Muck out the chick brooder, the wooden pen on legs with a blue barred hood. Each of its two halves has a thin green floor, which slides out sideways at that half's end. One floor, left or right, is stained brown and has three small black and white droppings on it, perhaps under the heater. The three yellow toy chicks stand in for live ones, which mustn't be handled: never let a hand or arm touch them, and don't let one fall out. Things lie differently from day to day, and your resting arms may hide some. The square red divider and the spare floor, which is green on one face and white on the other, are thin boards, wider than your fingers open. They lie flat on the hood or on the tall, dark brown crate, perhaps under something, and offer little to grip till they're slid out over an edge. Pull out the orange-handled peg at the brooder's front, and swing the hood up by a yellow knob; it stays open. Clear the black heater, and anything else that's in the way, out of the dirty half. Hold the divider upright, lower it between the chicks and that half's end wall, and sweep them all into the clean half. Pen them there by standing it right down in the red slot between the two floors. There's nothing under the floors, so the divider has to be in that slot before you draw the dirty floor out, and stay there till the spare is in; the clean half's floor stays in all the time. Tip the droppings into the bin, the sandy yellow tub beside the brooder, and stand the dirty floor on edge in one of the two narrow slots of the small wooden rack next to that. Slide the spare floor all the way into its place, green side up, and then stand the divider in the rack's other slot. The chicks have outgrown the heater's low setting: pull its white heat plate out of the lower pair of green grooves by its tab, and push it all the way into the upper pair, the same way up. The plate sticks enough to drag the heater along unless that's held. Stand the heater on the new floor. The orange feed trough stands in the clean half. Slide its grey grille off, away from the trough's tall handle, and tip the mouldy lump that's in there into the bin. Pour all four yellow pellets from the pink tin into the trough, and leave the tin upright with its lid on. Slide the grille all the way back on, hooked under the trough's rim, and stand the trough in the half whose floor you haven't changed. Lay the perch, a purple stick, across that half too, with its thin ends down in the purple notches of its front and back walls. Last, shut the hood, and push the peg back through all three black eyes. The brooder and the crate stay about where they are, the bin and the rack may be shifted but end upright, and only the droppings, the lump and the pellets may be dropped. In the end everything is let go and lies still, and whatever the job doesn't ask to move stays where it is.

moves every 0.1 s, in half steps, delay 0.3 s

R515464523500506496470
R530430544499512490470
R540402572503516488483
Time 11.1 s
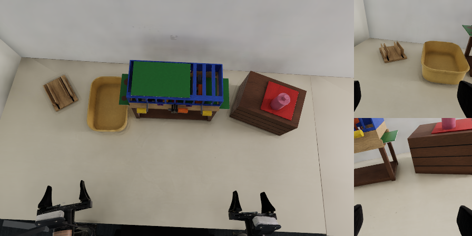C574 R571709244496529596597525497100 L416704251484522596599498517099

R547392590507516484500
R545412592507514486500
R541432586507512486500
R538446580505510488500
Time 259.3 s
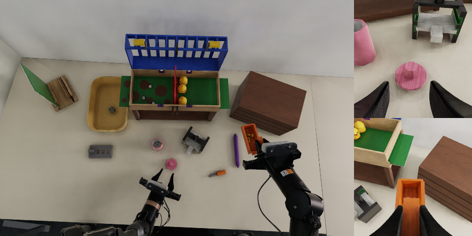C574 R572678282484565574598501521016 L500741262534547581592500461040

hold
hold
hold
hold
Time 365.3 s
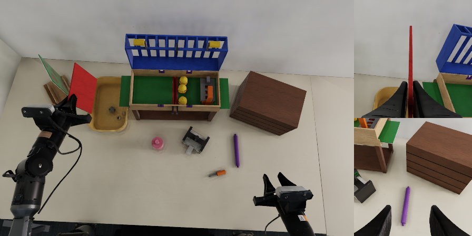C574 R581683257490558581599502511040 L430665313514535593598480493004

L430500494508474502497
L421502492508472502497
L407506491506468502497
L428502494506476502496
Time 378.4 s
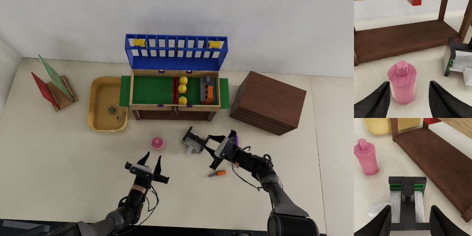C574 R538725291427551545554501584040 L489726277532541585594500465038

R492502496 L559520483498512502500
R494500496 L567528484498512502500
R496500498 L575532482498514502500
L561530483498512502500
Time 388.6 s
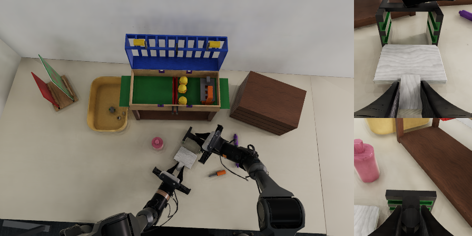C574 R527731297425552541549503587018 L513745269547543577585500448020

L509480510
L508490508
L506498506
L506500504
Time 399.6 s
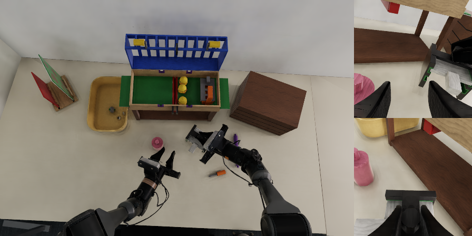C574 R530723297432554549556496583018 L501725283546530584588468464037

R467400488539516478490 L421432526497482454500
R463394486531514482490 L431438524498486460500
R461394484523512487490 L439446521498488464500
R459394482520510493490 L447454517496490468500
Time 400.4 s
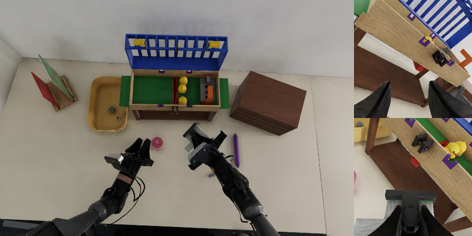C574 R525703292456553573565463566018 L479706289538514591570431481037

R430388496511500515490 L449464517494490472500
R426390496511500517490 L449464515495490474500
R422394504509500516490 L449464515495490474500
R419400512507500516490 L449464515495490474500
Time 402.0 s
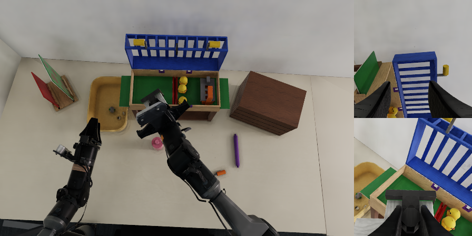C574 R490668312464551578584480551018 L443679300515506599510401504037

R482496573501500520490 L494490506
R483490549503498516490 L498492506
R484490533505496514490 L498490506
R481490523505494512490 L498490506
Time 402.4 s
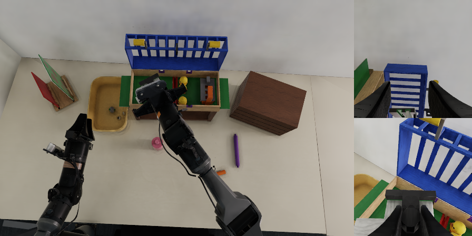C574 R489672328465553577588492546018 L438675301511506599499400506037

R481488521507492512490 L500492504
R481486521507492510490
R483482517509494510490
R483476515511494509490
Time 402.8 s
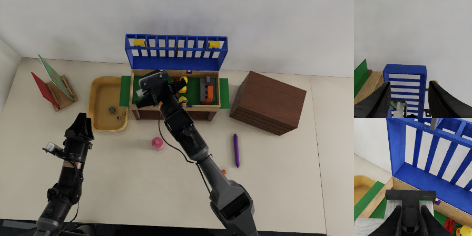C574 R488677333463556575589496546018 L438674302511505599499400505037

R483474511511494509490
R483470513511494509490
R483472513511494509490
R483476513511496509490
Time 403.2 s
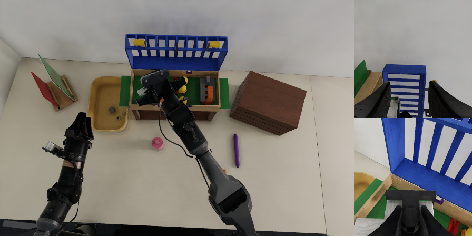C574 R488681335462558572588499547018 L438674302511505599500400505037

R484474509510496507490
R484474507510496505490
R484474505510496505490
R486474503510496505490
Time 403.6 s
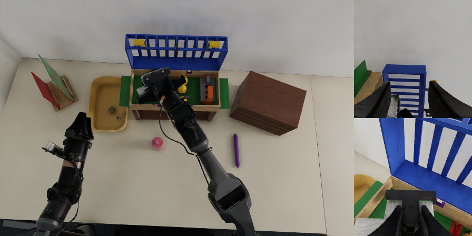C574 R488681337460557572588501548018 L438674302511505599500400505037

R486474503510496505490
R486474503510496503490
R488476503510498503490
R488476503508498504490
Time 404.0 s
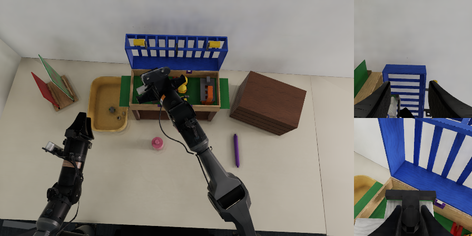C574 R488681337459557572588502548018 L438674302511505599500400505037

R490478501508498504490
R492482498504500504490
R496490498
R500494498
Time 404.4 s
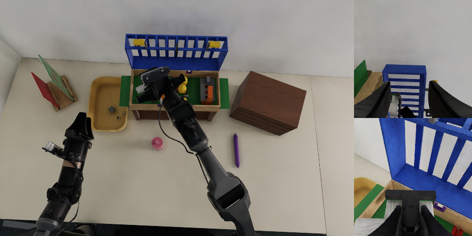C574 R487680338458554573587501549018 L438674302511505599500400505037

hold
hold
hold
hold
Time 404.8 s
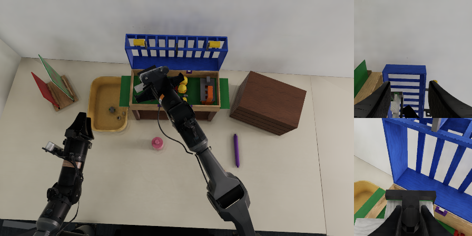C574 R486679338457553573587501549018 L438674302511505599500400505037

hold
hold
hold
R508500504502500498490
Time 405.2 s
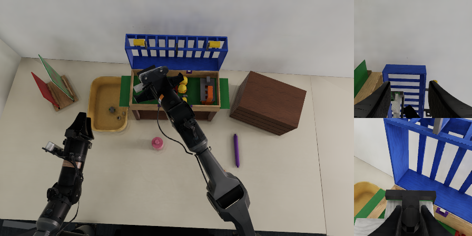C574 R486679338457553573587502549018 L438674302511505599500400505037

R512498507504502498490
R510498507
R510496507
R508514506
R506532506
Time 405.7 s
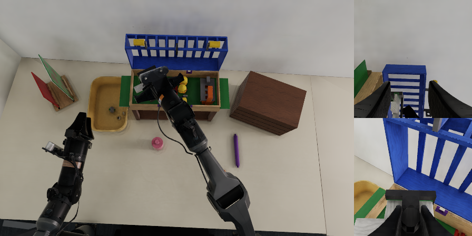C574 R486679338458553573587501549018 L438674302511505599500400505037

R504540508
R504524508
R504516506
R504510504
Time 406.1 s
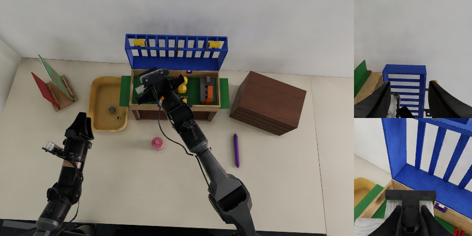C574 R487683338459554574587500549018 L438674302511505599500400505037

R504510504
R504512504
R504508504
R504506504
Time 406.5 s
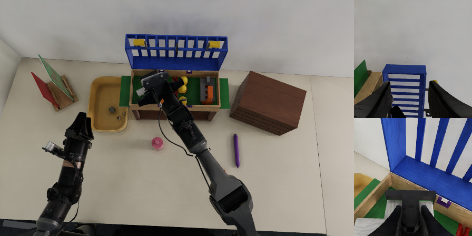C574 R487688338459554574587500549018 L438674302511505599500400505037

R504504504
R504506504
R504506504
R506506504
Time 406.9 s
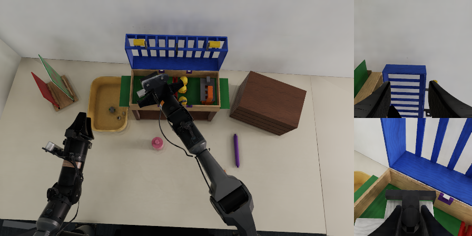C574 R487691338459553574587500549018 L438674302511505599500400505037

R506506502
R506506502
R506504502
R506504502
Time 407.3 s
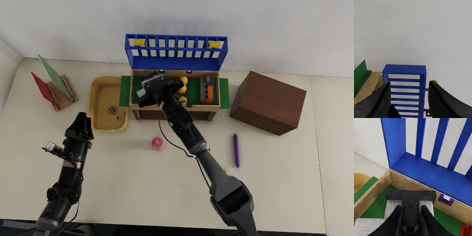C574 R487691338458552575587500549018 L438674302511505599500400505037

R506504502
R504504502
R504504502
R504504502
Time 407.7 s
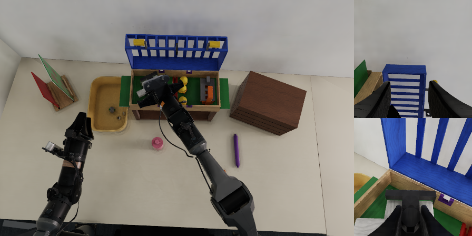C574 R487691338458552575587500549018 L438674302511505599500400505037

R502504502
R502504502
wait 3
R500502500498500500523
R500502500498500500523
R500502500500500500518
hold
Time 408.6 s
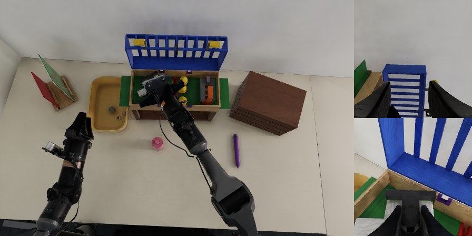C574 R487692338458551575588501548020 L438674302511505599500400505037

R496502498
R496502498
R496500498
R505486482
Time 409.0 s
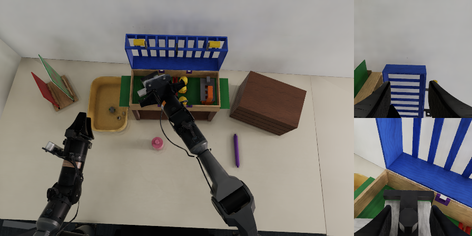C574 R488692339459551575588500548040 L438674302511505599500400505037

R512470467
R518456455
R519444451
R512460465
R505480482
R525508479498500498500
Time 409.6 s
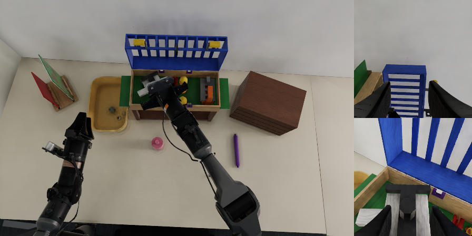C574 R491687334459552575588500548040 L438674302511505599500400505037

R548526469496502496500
R564528462496504496500
R555514475
R557512473500504500500
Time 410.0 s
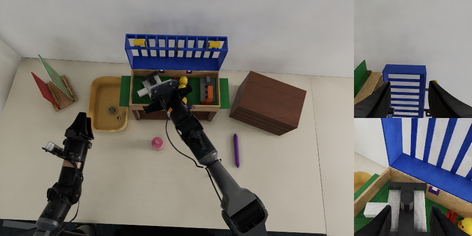C574 R494685330459552575588500548040 L438674302511505599500400505037

R558516465502504500500
R566524456500504500500
R550516469
R548518467500504500500
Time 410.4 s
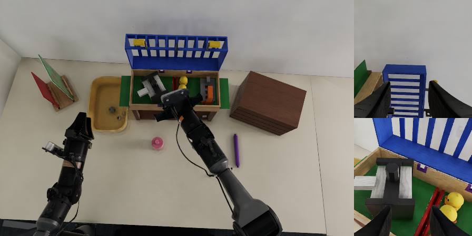C574 R504689324462555574589499546040 L438674302511505599500400505037

R550520459
R557528449500506500500
R546520463
R544522462
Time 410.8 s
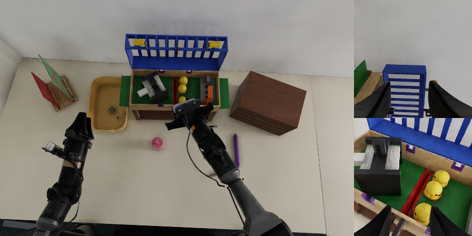C574 R513692318464556575590499544040 L438674302511505599500400505037

R548524455500504500500
R553530445
R540524460
R540526458500504502500
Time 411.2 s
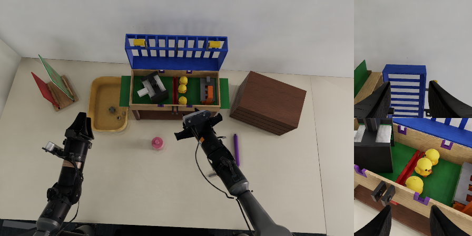C574 R521697310466557575591498542040 L438674302511505599500400505037

R544528454498506502500
R551536445498506500500
R538528458
R540532464500506500500
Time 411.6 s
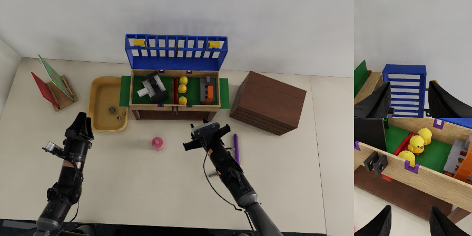C574 R529702301468558575591499540040 L438674302511505599500400505037

R546538463500508500500
R554548459500510500500
R542538470500510500500
R545538476498512500500
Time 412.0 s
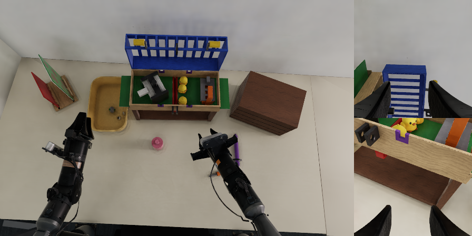C574 R535706294470559575592498539040 L438674302511505599500400505037

R553542477498512500500
R561552475498514502500
R545540480498512502500
R545540482498512502500
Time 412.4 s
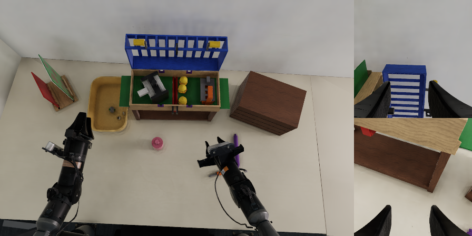C574 R543714289474560575594498534040 L438674302511505599500400505037

R553546481498514500500
R565558478496518500500
R549550481496512500500
R549550477494514500500
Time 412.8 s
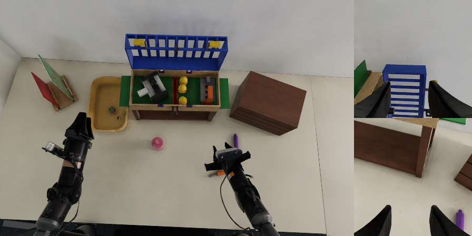C574 R553721285480561577597499526040 L438674302511505599500400505037

R553552471494516502500
R558556465494518502500
R546546469494514502500
R538538470496512502500
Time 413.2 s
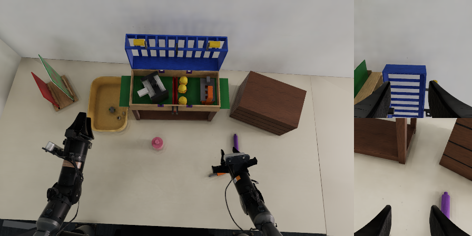C574 R560727282486562577598499519040 L438674302511505599500400505037

R532534470496512502500
R528532470496512502500
R525528473494510502500
R523524477496508502500
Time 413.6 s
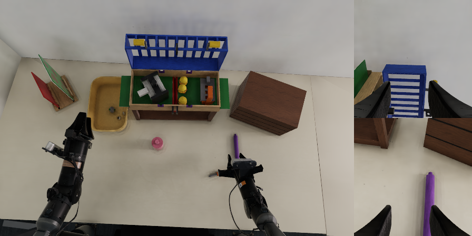C574 R568733278491563577599500511040 L438674302511505599500400505037

R521522479496508502500
R515522481496506500500
R513520483496506500500
R513520483496506502500
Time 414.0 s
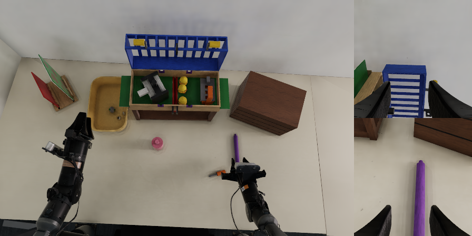C574 R572736274495564577600501506040 L438674302511505599500400505037

R515520481496506502500
R511516483496506502500
R505514488
R503512490
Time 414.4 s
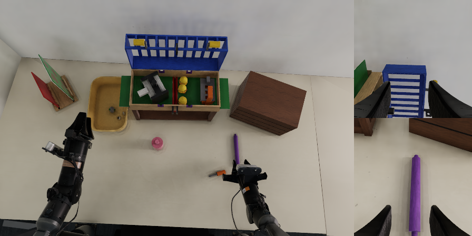C574 R574738273497564577600502503040 L438674302511505599500400505037

R502510492
R502510492
R501512490
R502510492
R502506496
hold
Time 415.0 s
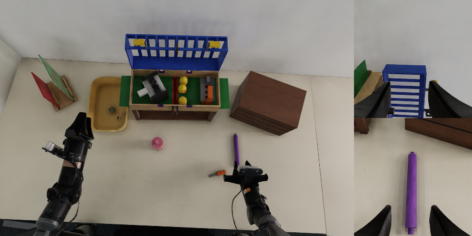C574 R575738272497565576600502502040 L438674302511505599500400505037

hold
hold
R501512518
R500524532
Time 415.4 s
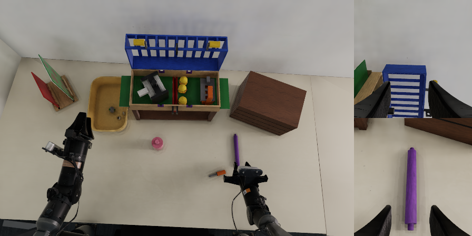C574 R575739271498565576600502501040 L438674302511505599500400505037

R500524544
R500514542
R500510538
R498508532
R498508530
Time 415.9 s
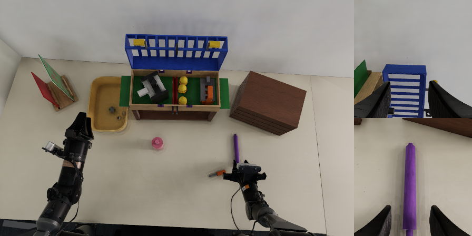C574 R575744275498567574600503500040 L438674302511505599500400505037

R498506528
R497504526
R497504524
R497504524
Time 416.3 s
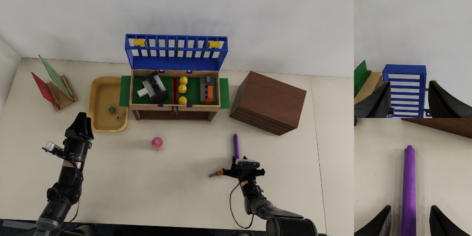C574 R575747278498567574600503500040 L438674302511505599500400505037

R497502522
R497498518
R499496514
R499494512
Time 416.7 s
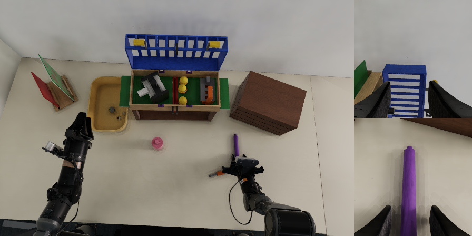C574 R575749280498567574600503500040 L438674302511505599500400505037

R497494512
R497494512
R497494512
R498494508
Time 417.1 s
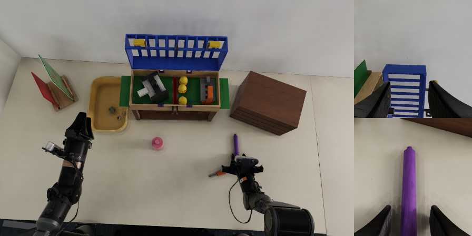C574 R575749280498567575600503500040 L438674302511505599500400505037

R498496504
hold
hold
hold
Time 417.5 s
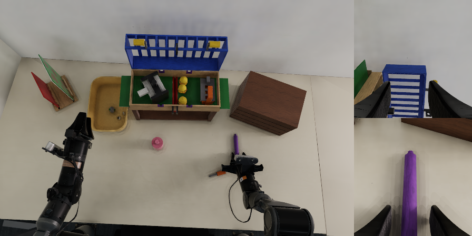C574 R575748282498566575600503501040 L438674302511505599500400505037

hold
R500500500500500500460
R500500500500500500460
R500500500500500500475
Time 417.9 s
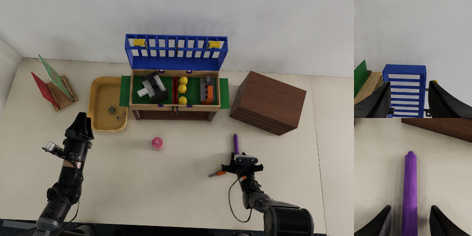C574 R575748282498566575600502501040 L438674302511505599500400505037

R500500500500500500485
R500500500500500500485
R500500500500500500485
R500464500
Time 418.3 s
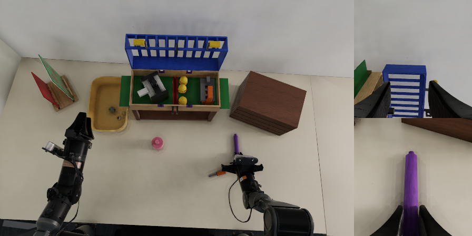C574 R575748282498566575600502501016 L438674302511505599500400505037

R500428502
R500440500
R500472496
R482454493504496502490
R466414494514492503490
R453386489522488505490
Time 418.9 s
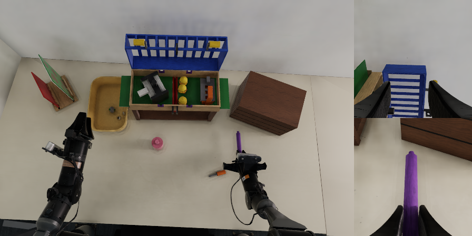C574 R575740283498565576600502501015 L438674302511505599500400505037

R453382479522488505490
R452384469522488505490
R452388463520488505490
R449392477512488507490
